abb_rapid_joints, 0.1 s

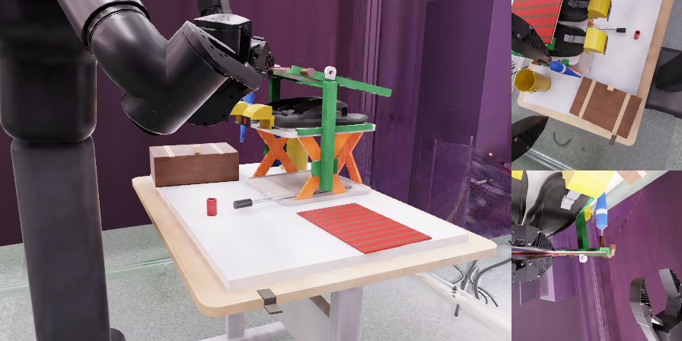R joints -28 -43 54 -131 41 21 20, 448 51 312, 64 75 -15, 21 1 98, 6. L joints -118 67 -103 -109 12 -34 -90, 387 249 363, 6 -8 -99, -25 96 -9, 80. Camera 0 -954 336, 37 90 -24, 92 -38 0
T_ROB_R: MoveAbsJ [-28.1,-43.4,54.4,-131.3,40.6,20.7,20.3], vmax, fine, tool0;
T_ROB_R: g_MoveTo 5.8;
T_ROB_L: MoveAbsJ [-118.1,67.5,-102.8,-109.0,11.8,-34.2,-89.9], vmax, fine, tool0;
T_ROB_L: g_MoveTo 79.6;

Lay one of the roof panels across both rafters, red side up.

T_ROB_R: MoveAbsJ [-28.0,-43.4,54.5,-131.2,40.5,20.6,20.2], vmax, fine, tool0;
T_ROB_R: g_MoveTo 18.1;
T_ROB_L: g_MoveTo 80.4;
